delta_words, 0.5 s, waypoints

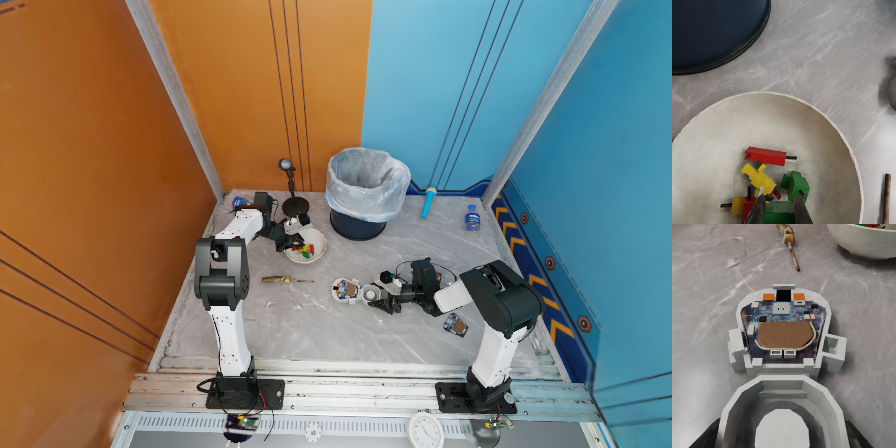R 130 846 401, -90 41 16, 19 2 98, 62. L -110 776 559, 67 73 16, 23 0 -97, 15. Camera 865, 1 77 64, 100 -1 0

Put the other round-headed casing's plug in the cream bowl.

R right 8 down 12 away 2 tipnear 2 cw 3 tipright 3 close 41 L right 1 up 3 near 4 tipnear 1 cw 1 tipright 1 close 15
